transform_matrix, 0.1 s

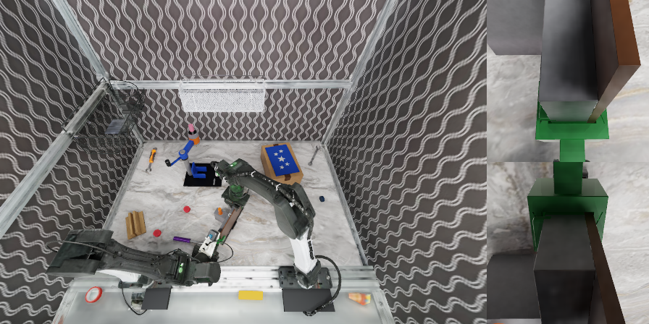R 251 -27 102, -16 8 -98, -46 -89 0, 22. L 106 49 55, 67 -35 -66, -46 -89 0, 12. Camera -105 -61 883, 62 0 -79, 0 -100 1
right matrix: 0.873 -0.461 -0.157 0.251 -0.453 -0.887 0.083 -0.027 -0.178 -0.001 -0.984 0.102; gripper: 0.022
left matrix: 0.584 -0.461 0.668 0.106 -0.306 -0.887 -0.345 0.049 0.752 -0.003 -0.659 0.055; gripper: 0.012

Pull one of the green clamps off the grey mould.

right matrix: 0.879 -0.463 -0.116 0.262 -0.461 -0.886 0.042 -0.035 -0.122 0.016 -0.992 0.095; gripper: 0.011
left matrix: 0.595 -0.482 0.643 0.096 -0.350 -0.876 -0.333 0.056 0.724 -0.027 -0.690 0.047; gripper: 0.000
